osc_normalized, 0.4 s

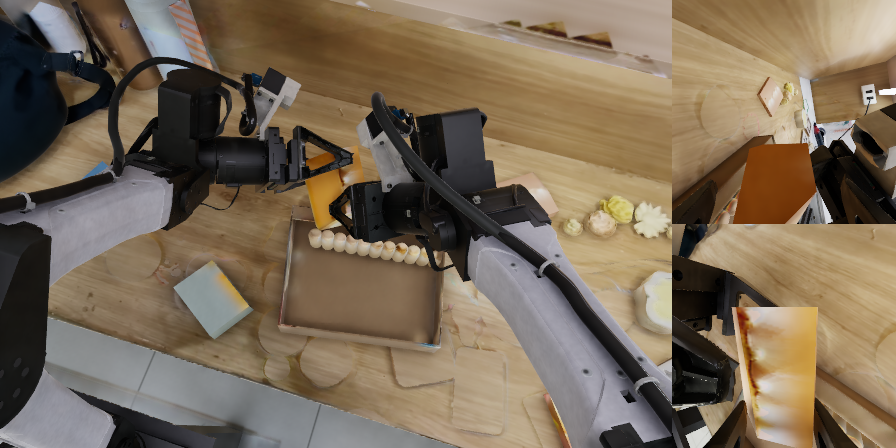R 367 53 119, 17 67 -72, 60 -65 -47, 45. L 406 94 137, 39 -87 -29, -18 -38 91, 85. Camera 110 -4 704, 36 11 -93, 29 -96 0

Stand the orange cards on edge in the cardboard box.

[0.000, 0.000, 0.000, 0.000, 0.000, 0.000, 1.00, -0.001, -0.009, 0.000, 0.008, 0.000, -0.004, 0.53]
